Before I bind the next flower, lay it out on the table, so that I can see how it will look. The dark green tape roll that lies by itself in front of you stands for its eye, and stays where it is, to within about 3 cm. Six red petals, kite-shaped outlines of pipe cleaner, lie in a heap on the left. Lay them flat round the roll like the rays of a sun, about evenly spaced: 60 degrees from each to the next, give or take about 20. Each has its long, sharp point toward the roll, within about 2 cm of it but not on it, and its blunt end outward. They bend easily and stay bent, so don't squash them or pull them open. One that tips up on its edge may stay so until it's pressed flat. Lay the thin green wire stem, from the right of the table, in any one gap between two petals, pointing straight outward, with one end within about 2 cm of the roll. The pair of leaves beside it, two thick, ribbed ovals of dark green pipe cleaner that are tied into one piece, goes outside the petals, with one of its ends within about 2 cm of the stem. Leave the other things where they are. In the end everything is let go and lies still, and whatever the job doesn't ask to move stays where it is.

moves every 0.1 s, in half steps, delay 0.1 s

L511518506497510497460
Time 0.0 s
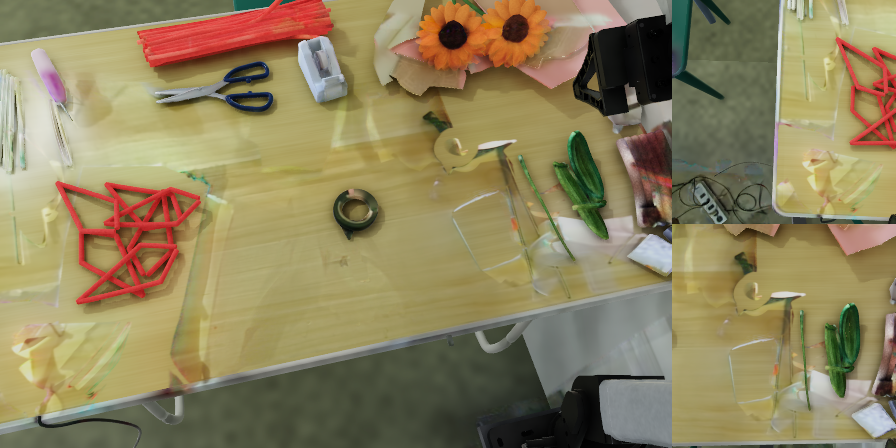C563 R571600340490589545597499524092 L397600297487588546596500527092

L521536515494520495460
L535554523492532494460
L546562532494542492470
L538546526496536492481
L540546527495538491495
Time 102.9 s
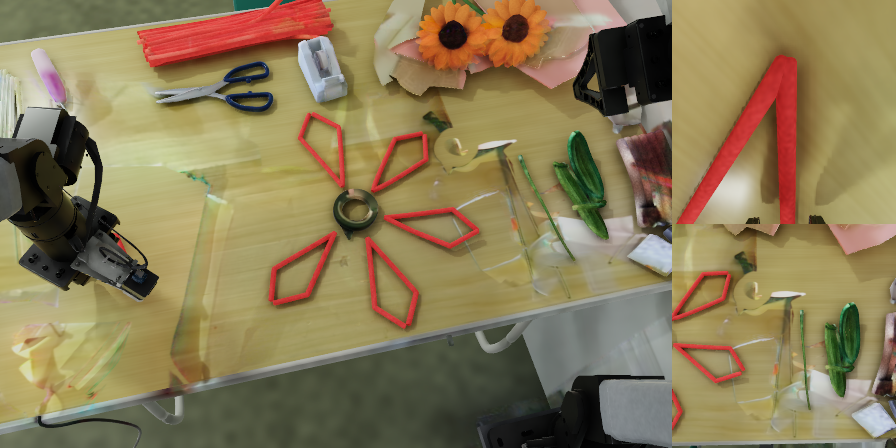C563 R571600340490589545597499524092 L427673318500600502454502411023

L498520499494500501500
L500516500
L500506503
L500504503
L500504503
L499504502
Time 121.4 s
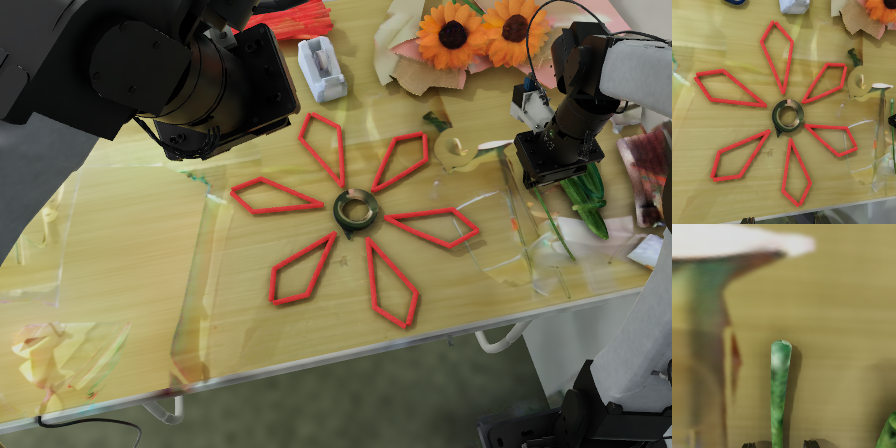C563 R578674356499600500596501529022 L488597325520584550591465522027

R498504493
R498504493
R498504493
R498504493
R499504494
R499504494
R499504494
R499504494
R499504494
R499504494
R499502494
R499502494
R499502494497500500483
R499502494497500500483
R499502494497500500494
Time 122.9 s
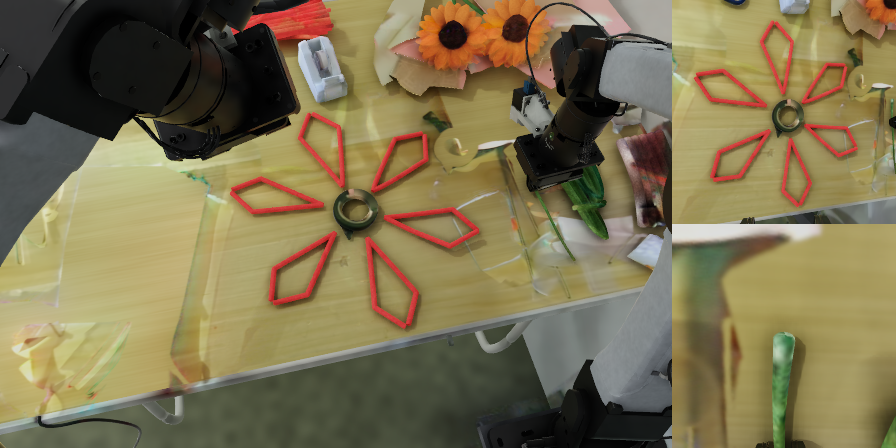C563 R578675356499600500596501529007 L488597325520584550591465522027

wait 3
R499490502503500500500
R499478507507500501500
R500464510513500500500
R501450514517500498500
R499426523524500499500
R502408533531500500500
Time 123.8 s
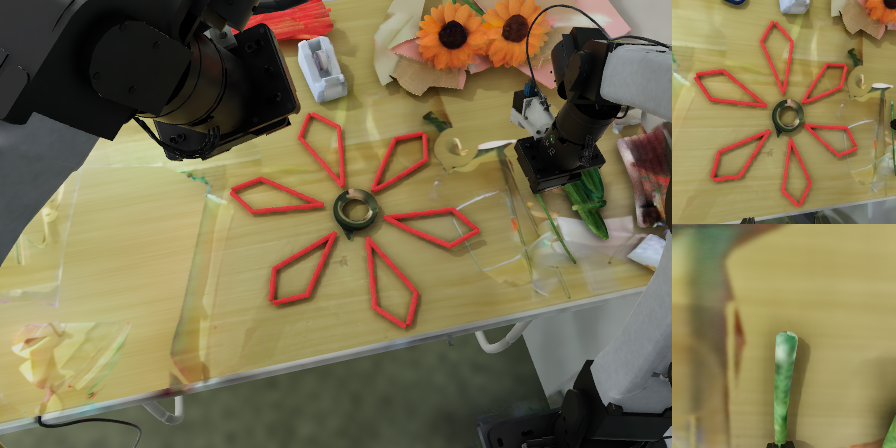C563 R578674355499600500596501529003 L488597325520584550591465522027

R500418531528500500500
R501440524521500499500
R500462518513500500500
R500466516511500499500
R500466516511500499500
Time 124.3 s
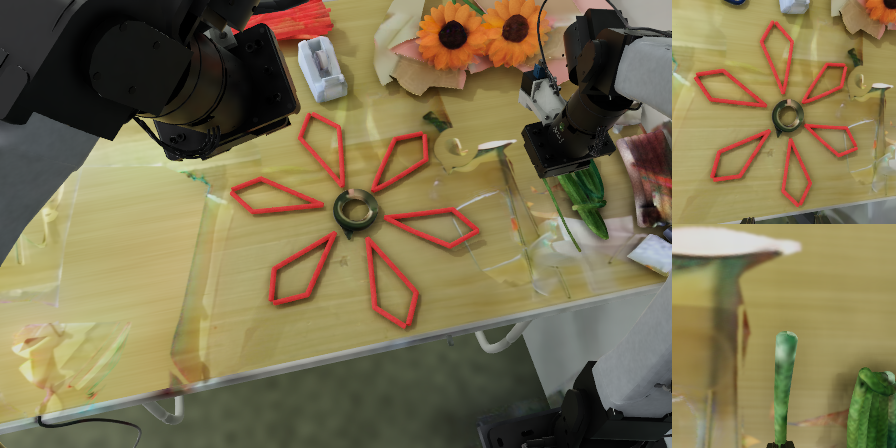C563 R578667357499600508596498529003 L488597325520584550591465522027

R500466516511500499500
R500468516510500500500
R500474516510500500500
R500482516507500501500
R500488513
R500492510
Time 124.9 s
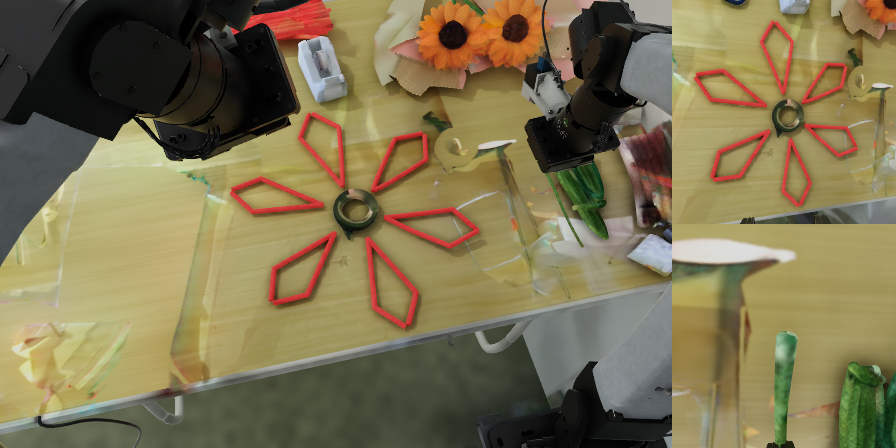C563 R578663357499599511596497529003 L488597325520584550591465522027

R501496506
R500498503
hold
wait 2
R486496501501484498500
R472492500501468496500
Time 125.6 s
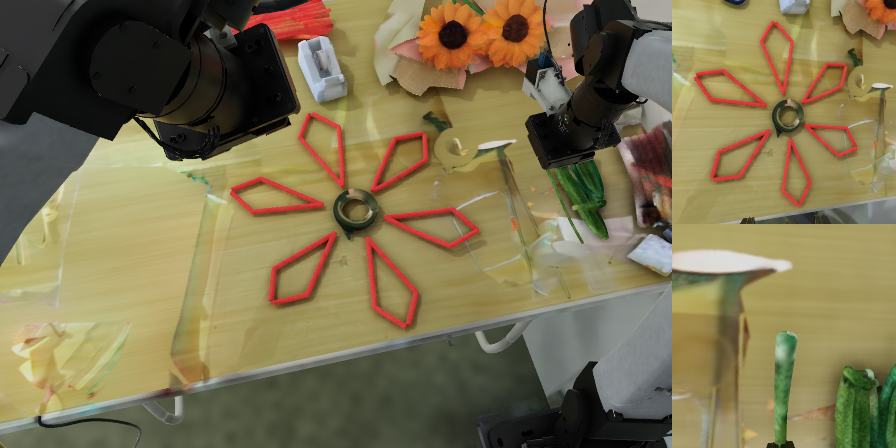C563 R578663358499599512596497529003 L488597325520584550591465522027

R457488499502456494500
R444486498502448494500
R443486494501444493500
R445488494501444493500
R445492494501442493500
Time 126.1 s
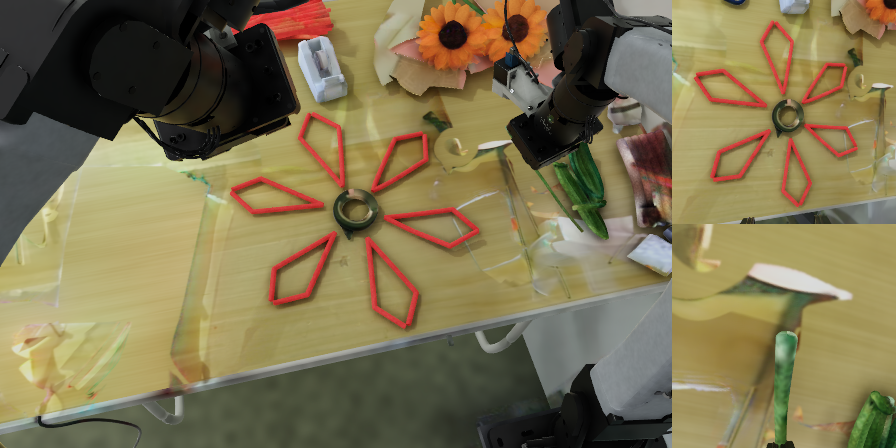C563 R570660358498599514585494553003 L488597325520584550591465522027

R447492495501442493500
R448494494499442492500
R448494494499442492500
R451498494499442492500
R454502493499442492500
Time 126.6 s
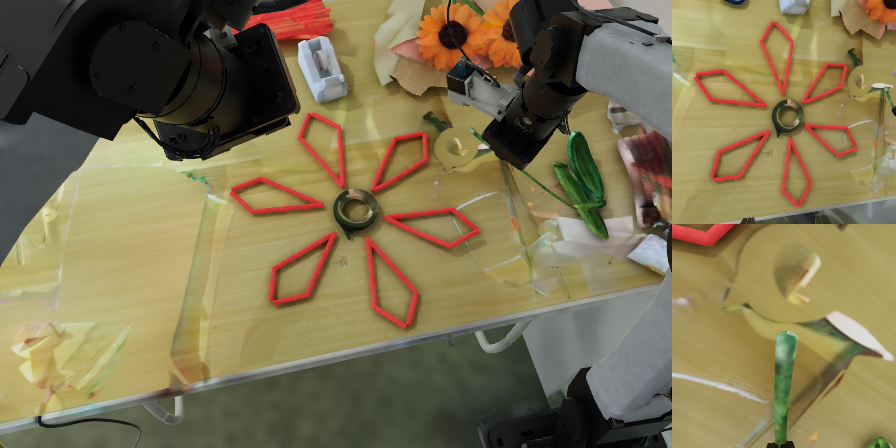C563 R560658358497599515561490579003 L488597325520584550591465522027

R455506492498442493500
R455508492498442493500
R455512492496442492500
R454516490496442492500
R454522490495442491500
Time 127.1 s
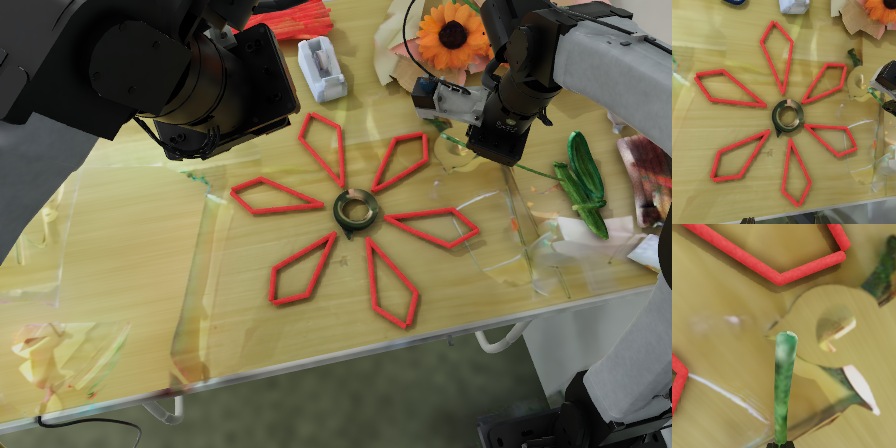C563 R552656358495598517530485594003 L488597325520584550591465522027

R455528489495442491500
R454534490492442491500
R452540489492442491500
R450542488492442491500
R450544488492440491500
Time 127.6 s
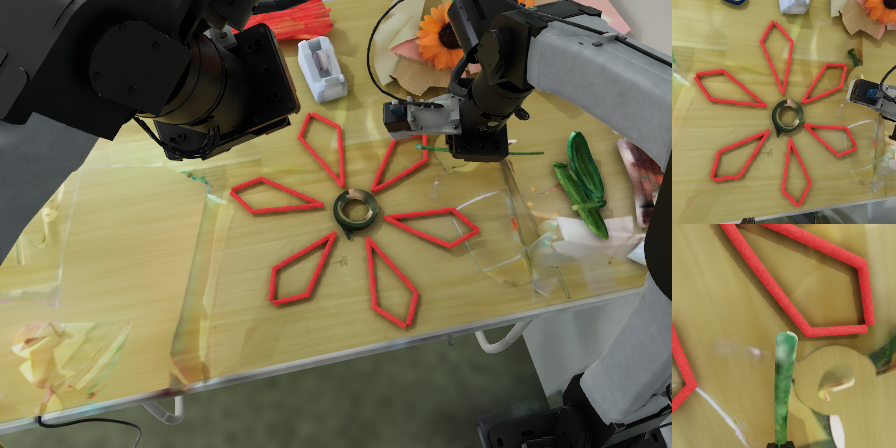C563 R544656357494598517496483598003 L488597325520584550591465522027

R456548490492446491500
R462552490491452492500
R474564484484468492500
R483570483481480492500
R487570484478488492500
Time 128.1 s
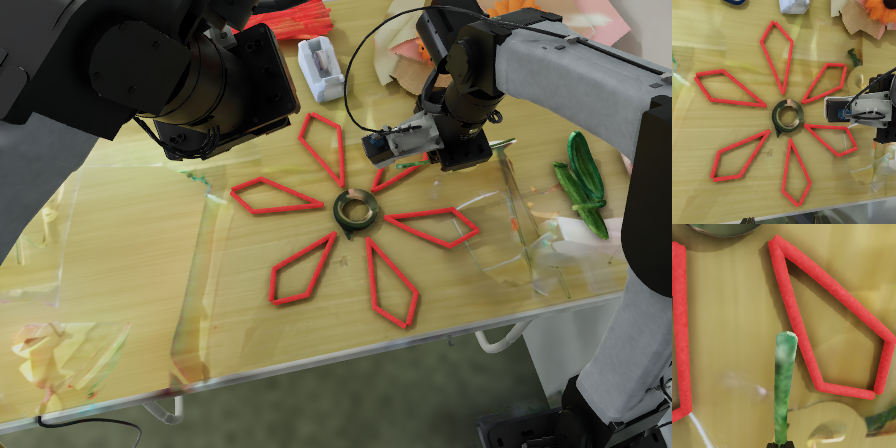C563 R538661356495599513469486594003 L488597325520584550591465522027

R490560484481492495500
R488552483484494495500
R489548478484494495500
R488550477484496495500
R489550478484496495500
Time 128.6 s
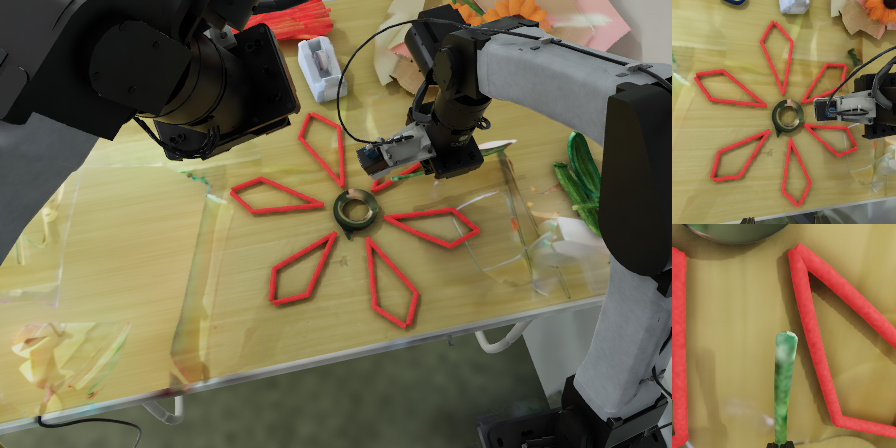C563 R537667355497600508466492594003 L488597325520584550591465522027

R491548477484496495500
R491548477484498495500
R491544480485498496500
R492538481487498497500
R494534482487498497500
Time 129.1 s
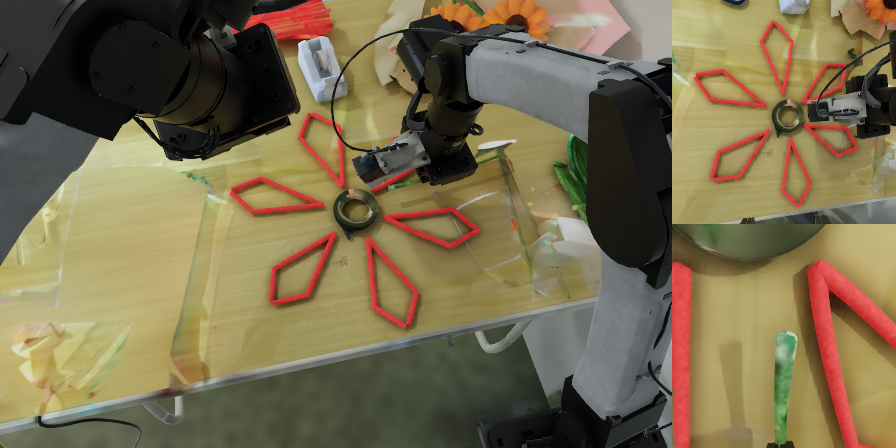C563 R537670354498600504465495594003 L488597325520584550591465522027

R493532484488498498500
R493532484488498498500
R494532482488498498500
R494526485491498498500
R496516489493500499500
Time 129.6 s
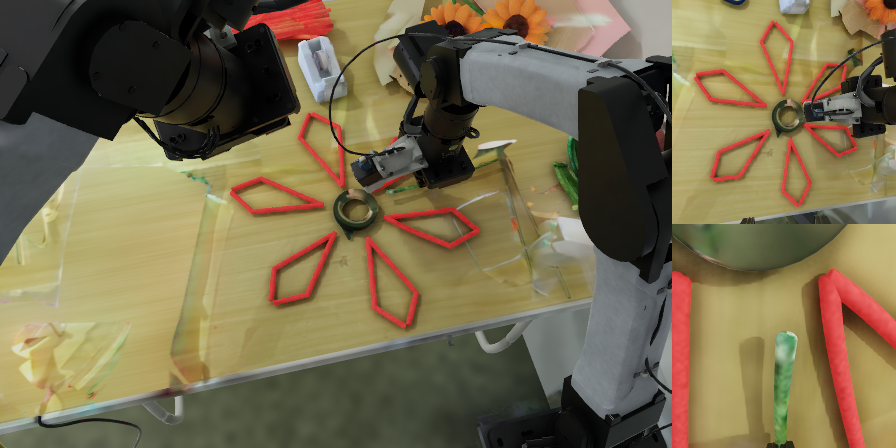C563 R536673353499600502465498594003 L488597325520584550591465522027

R498508493
R501504496
hold
hold
hold
R500500500500500500520
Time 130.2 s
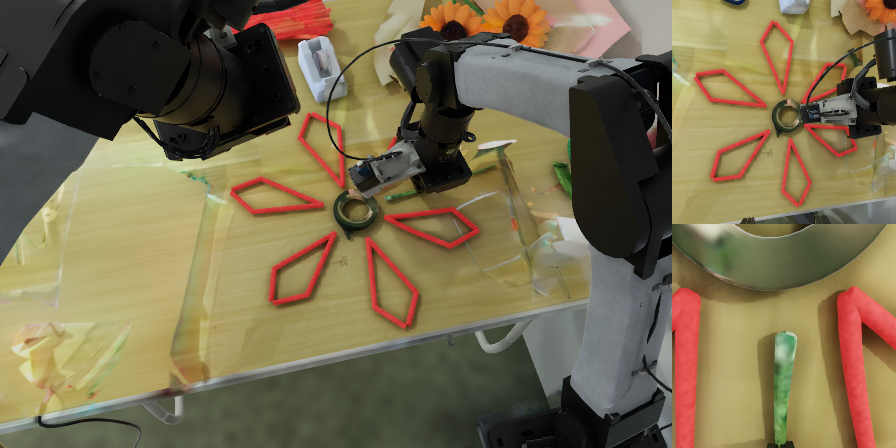C563 R536674352499600499464500593003 L488597325520584550591465522027

R500500500500500500520
R500500500500500500511
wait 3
R498482506506500502500
R497462510512500504500
R493434515519500508500
R491406521527500512500
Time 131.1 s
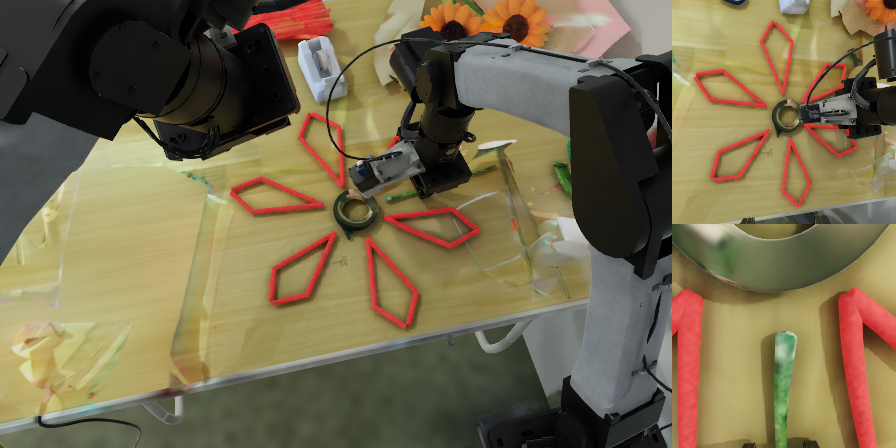C563 R536674352499600499465500594022 L488597325520584550591465522027

R498392522533502514500
R507396516530506514500
R527420504521522512540
R545444495511536512540
R564460488503548513540
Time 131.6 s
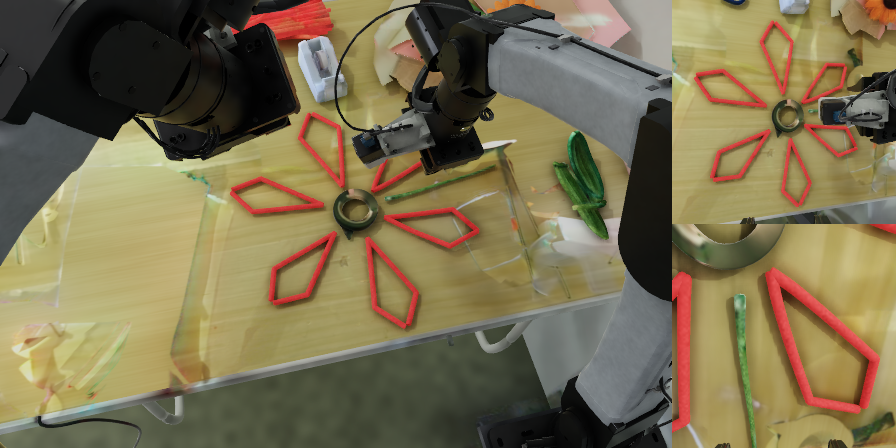C563 R535658355492598515469483594052 L488597325520584550591465522027

R571466486501552514525
R572466481501554514513
R570464480501554514500
R568466480501554514500
R568466480503554515500
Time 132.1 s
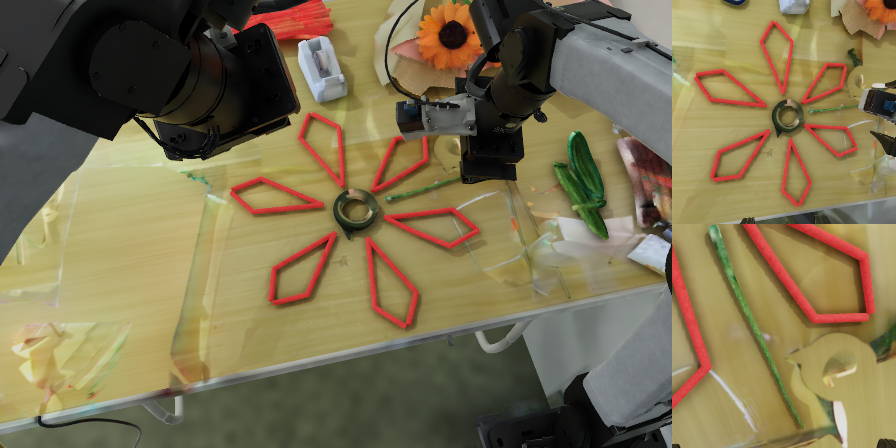C563 R548652354490598519502482598085 L488597325520584550591465522027

R569468479500554516500
R569468479500554516500
R566470479503554515500
R565470478503552515500
R565470478501552514500
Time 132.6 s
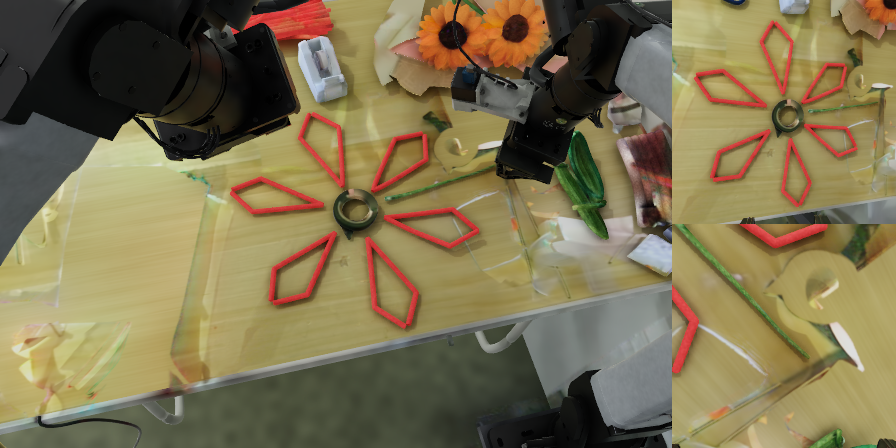C563 R561646353489597522537483591085 L488597325520584550591465522027

R566470479500554516500
R563470479501554514500
R564468482503554515500
R562464484506552515500
R564462485506552515500
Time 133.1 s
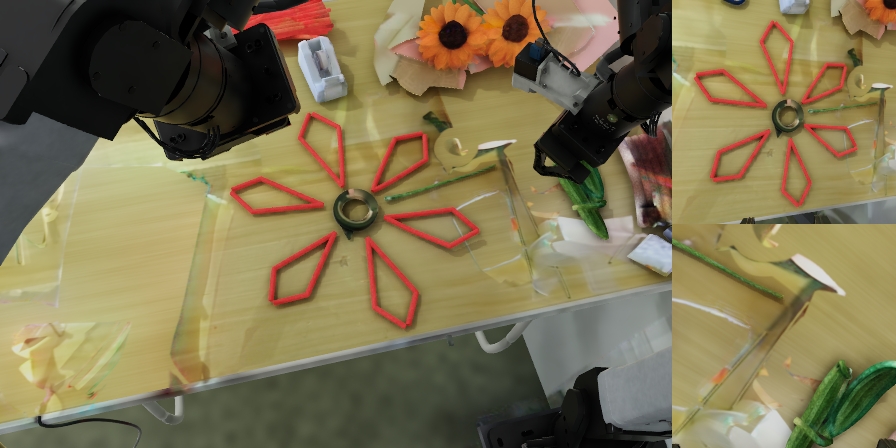C563 R575642351489596524567489573085 L488597325520584550591465522027

R563460487507552514500
R563456489508552512500
R542458496511538509500
R538456498509534508500
R537458496509532508500
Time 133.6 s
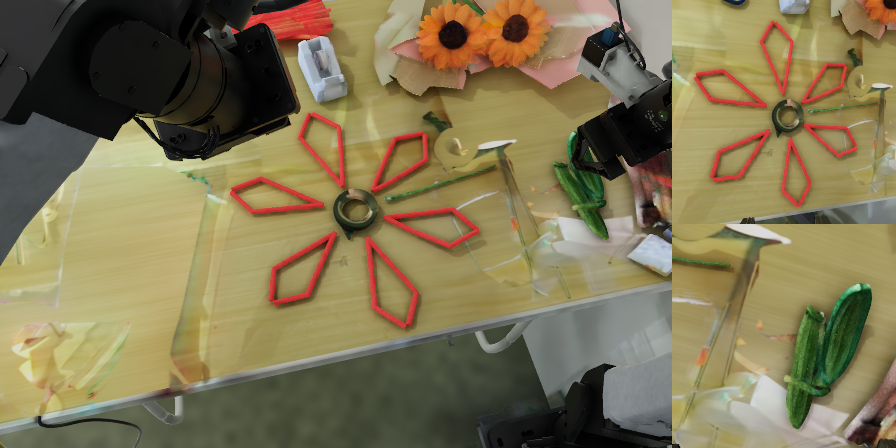C563 R586639348490596525587496549085 L488597325520584550591465522027

R542460499511534506500
R531468497510524503500
R525470497509520502500
R524468496509518502500
R525466497509518502500
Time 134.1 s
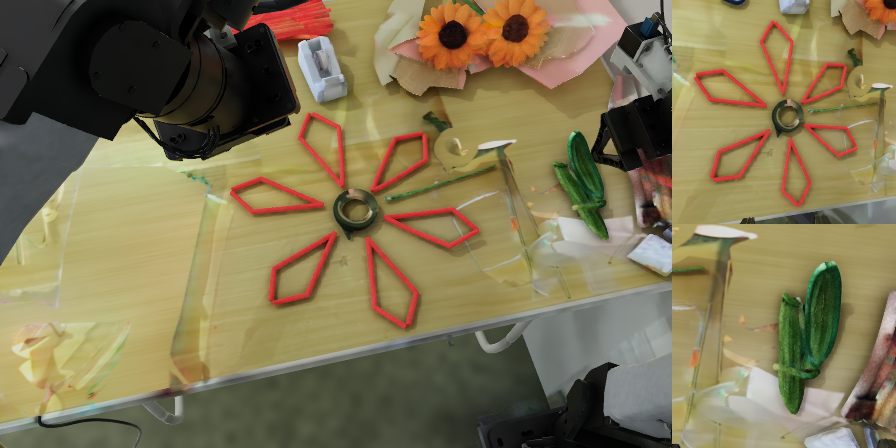C563 R592637348490596527594500535085 L488597325520584550591465522027

R525470497509518502500
R523472498509518502500
R523472498509518502500
R523472498507516501500
R517474498507512501500
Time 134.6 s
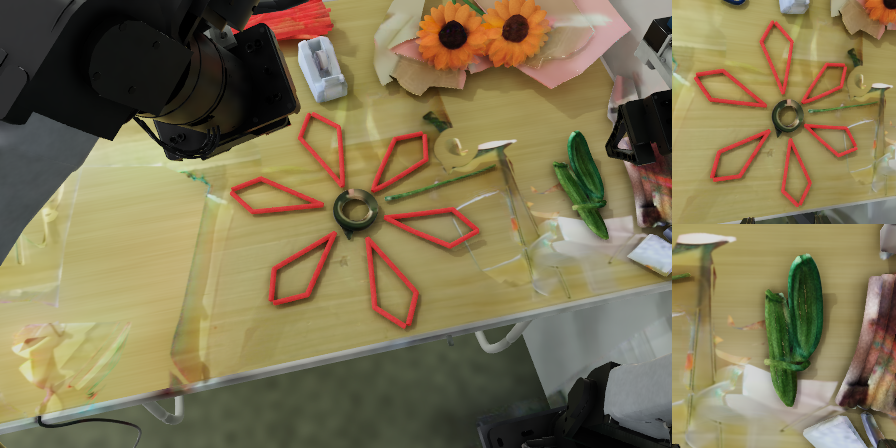C563 R596635347491595529597502525085 L488597325520584550591465522027

R511478499508508499500
R508482499507504498500
R508482499507504498500
R508482499507502498500
R508482499507502498500
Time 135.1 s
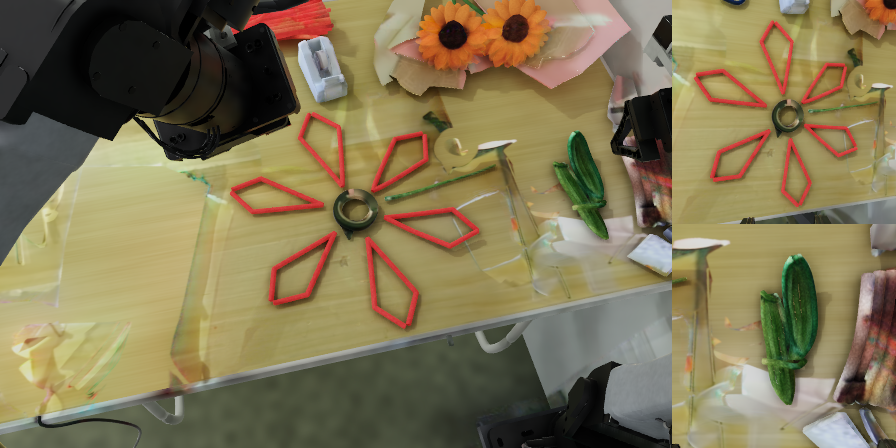C563 R596634347491595529598503522085 L488597325520584550591465522027

R506482499507502498500
R503484500507502498500
R503488500
R502494501
hold
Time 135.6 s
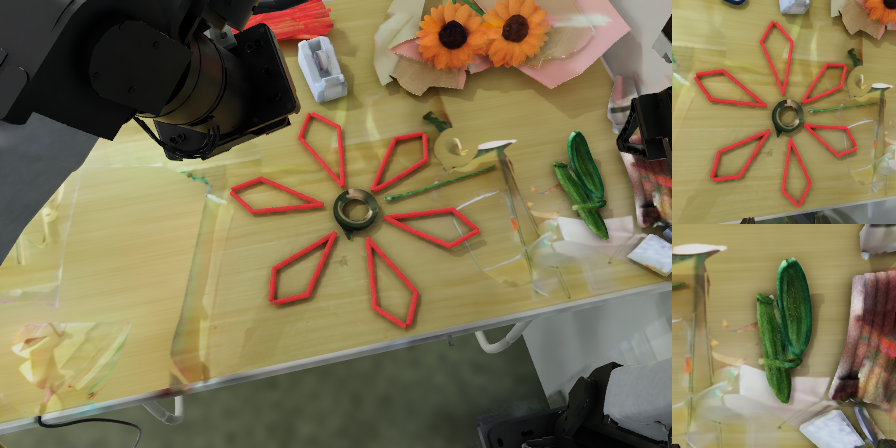C563 R597632347492594532598501521085 L488597325520584550591465522027

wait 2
R498526509500496500500
R496550515
R491582511494492501500
R484610500486490504500
R483620502486488504500
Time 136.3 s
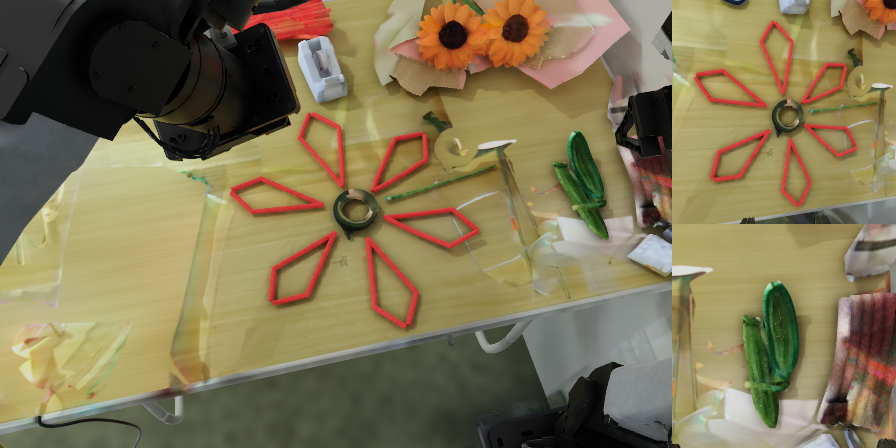C563 R599635351494592538598498521085 L488597325520584550591465522027

R481596495483488505500
R477596494483486505500
R477600502487484503500
R475614503486484504500
R473620498482486506500
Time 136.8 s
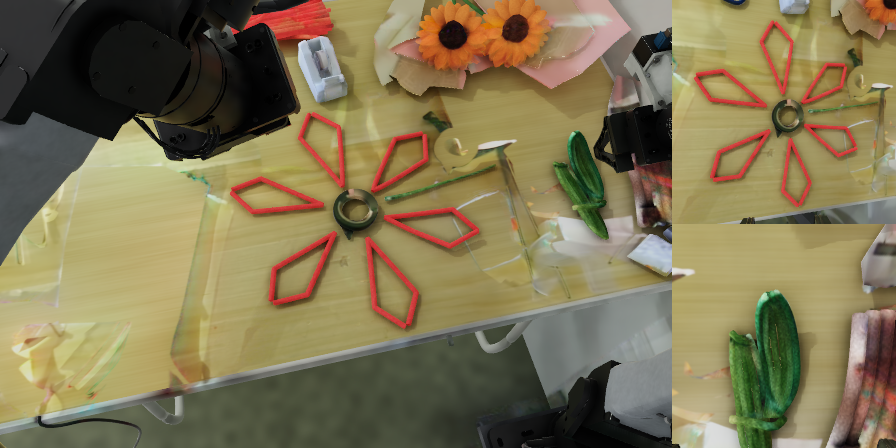C563 R599649356493592539597497524085 L488597325520584550591465522027

R474608500483490505500
R476590498485492503500
R477582494485492503500
R481574492485494503500
R480572489485496503500
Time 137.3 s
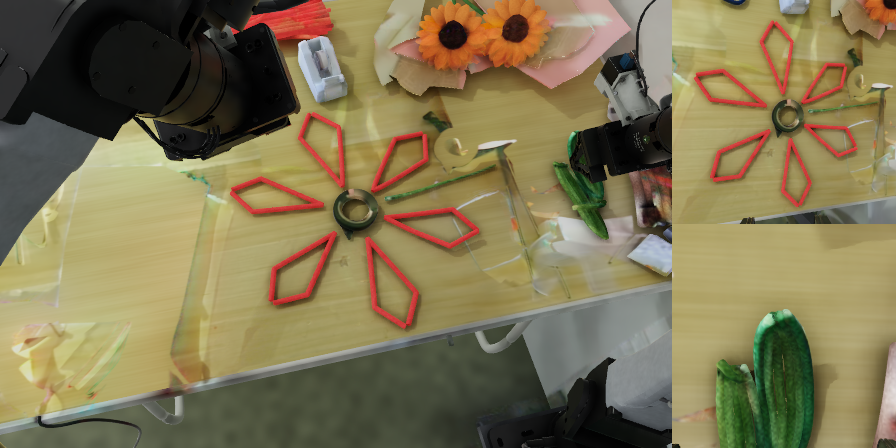C563 R597661361491592537596498528085 L488597325520584550591465522027

R480568486485496503500
R481560482485496503500
R484556482485498503500
R484554485486498501500
R483554489487498503500
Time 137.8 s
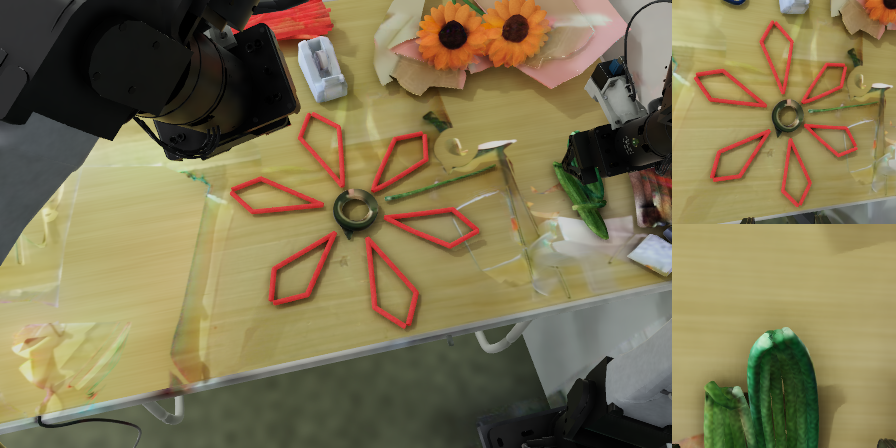C563 R597666363490593537596499529085 L488597325520584550591465522027

R483552489486498501500
R485550487486498501500
R487542487487498503500
R490536487489498501500
R490532487490498500500
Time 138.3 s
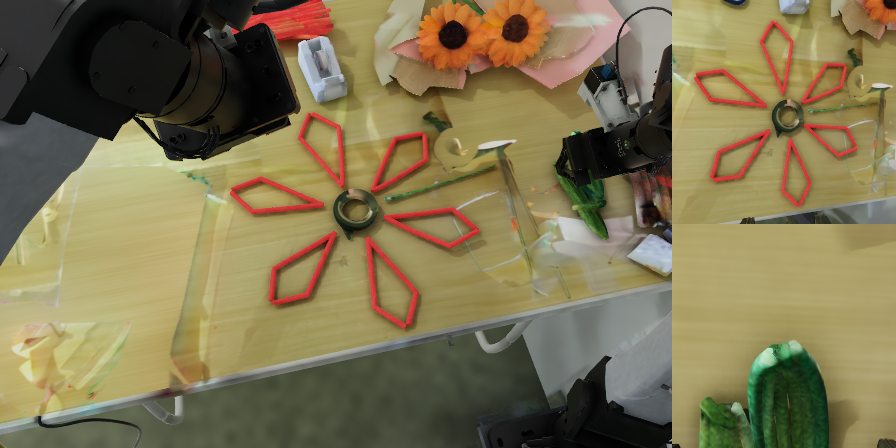C563 R596669364490593535596500529085 L488597325520584550591465522027

R490530487490498500500
R490530487490498500500
R490532487490498500500
R492526488492498501500
R496518489493498499500
R498512490
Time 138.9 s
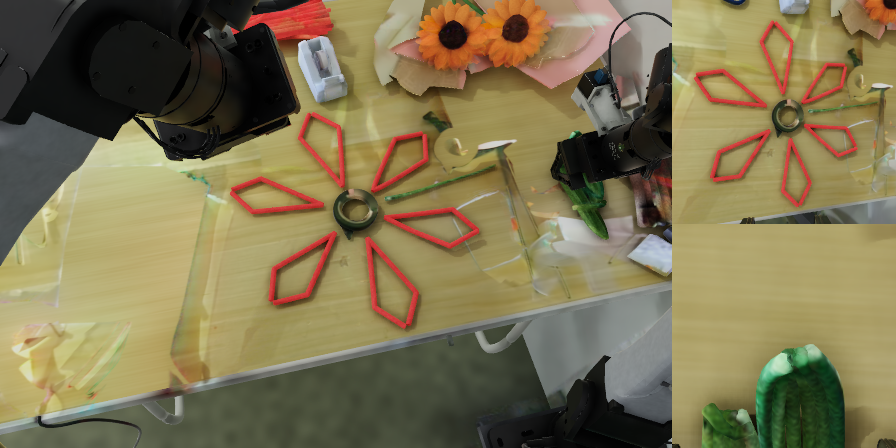C563 R595672363489594533595501530085 L488597325520584550591465522027

R499510492
R499508492
R499506492
R499504494
hold
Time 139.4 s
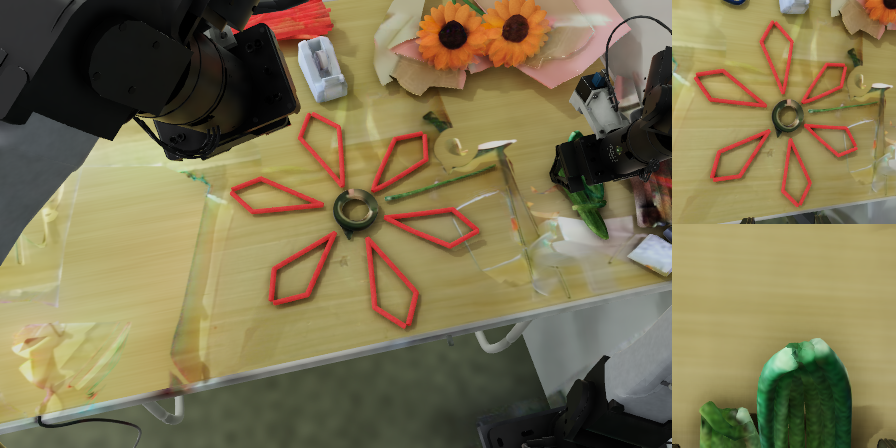C563 R595673362489594531595501530085 L488597325520584550591465522027

hold
R500502497500500500495
R500502497500500500495
R500500500500500500494
R500496503503500500494
R502496504503500500494
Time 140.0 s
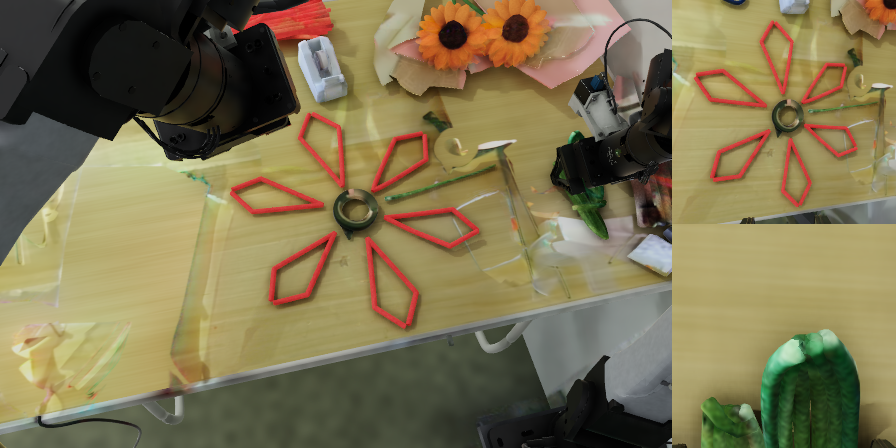C563 R595674362489595531595502530078 L488597325520584550591465522027

R500496503500500500494
R500496503503500500494
R502496504503500500494
R500496503501500498494
R500496503500500500494
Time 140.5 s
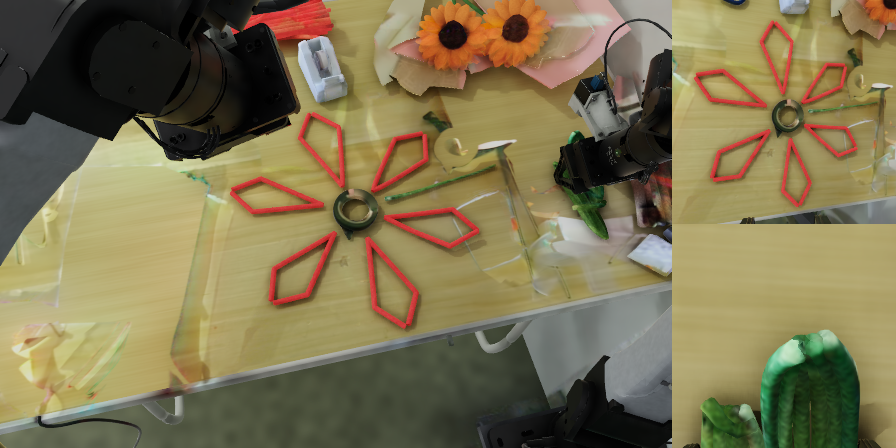C563 R595674362489595531595501530067 L488597325520584550591465522027

R500496503500500500494
R500496503500500500494
R500496503502500501494
R500496503503500500494
R500498503500500500495
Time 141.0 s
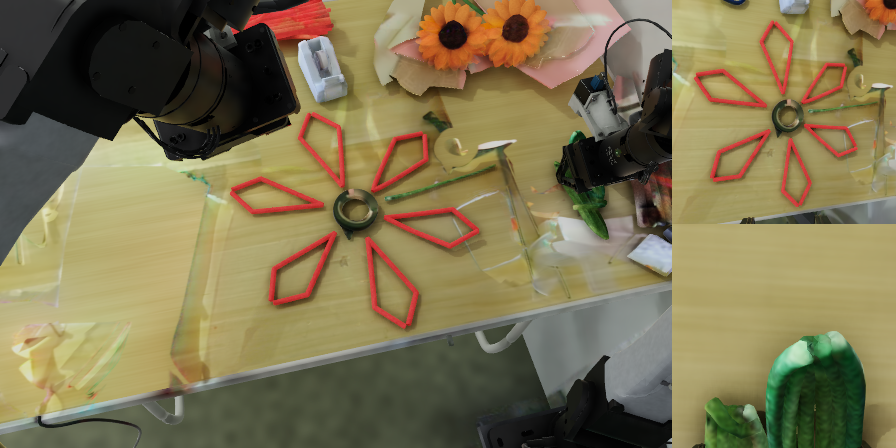C563 R595674362489595531595501530061 L488597325520584550591465522027

R500498503500500500495
R502480507507500498507
R504464511511500496500
R505438517519500495500
R506414521526500493500
R505426517521500494500
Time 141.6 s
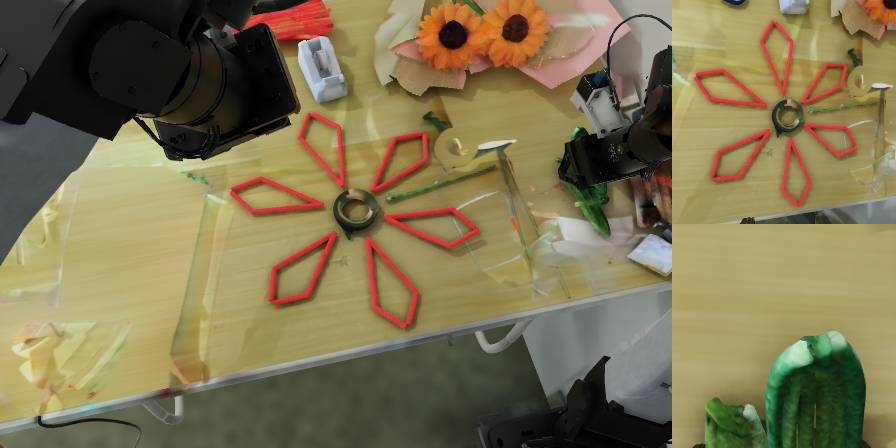C563 R595670363490593534595499530061 L488597325520584550591465522027

R502454510514500496500
R501480506507500498500
R502484504
R502484504
R502484504
R502486504
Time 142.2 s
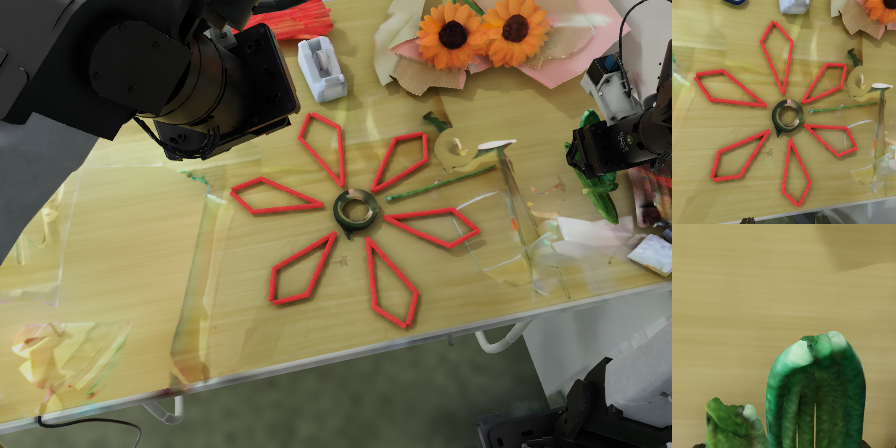C563 R596664364492591540595496530061 L488597325520584550591465522027

R500488503
R500494503
hold
hold
hold
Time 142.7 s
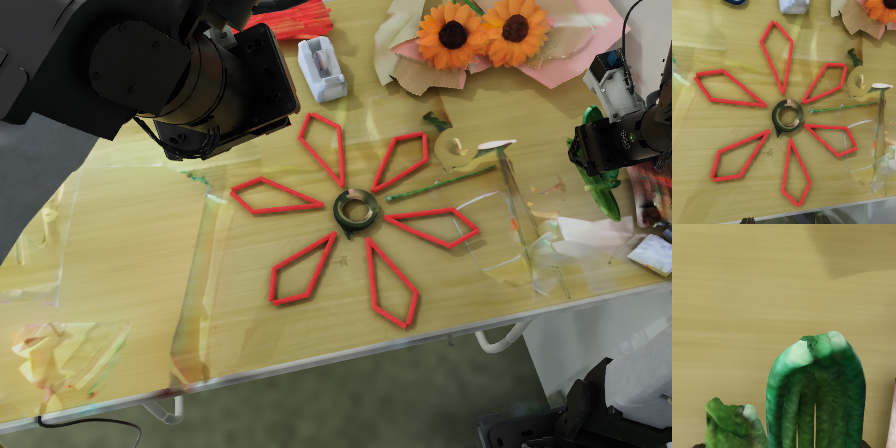C563 R596663365492591541595495530061 L488597325520584550591465522027

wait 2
R479494519499512504500
R459486541498526506500
R464484541499526504500
R466490547498536506500
R466504547492544509500
R468510546492542509500
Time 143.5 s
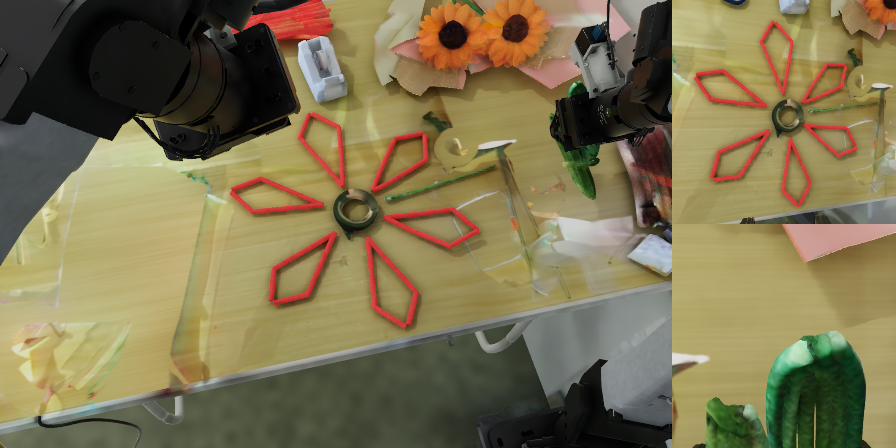C563 R588658372495589545598495521061 L488597325520584550591465522027

R462514549492546509500
R461518551491552511500
R474518538492544506500
R474524538494546508500
R475528544494552508500
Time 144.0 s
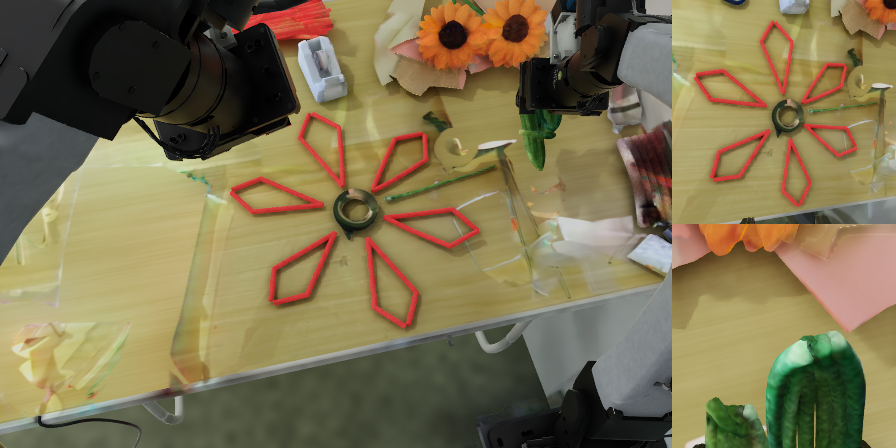C563 R578657382499590544600501499061 L488597325520584550591465522027

R463542555492556509500
R461550551492554509500
R478546534493544505500
R496552515489532501500
R506554505486522499500
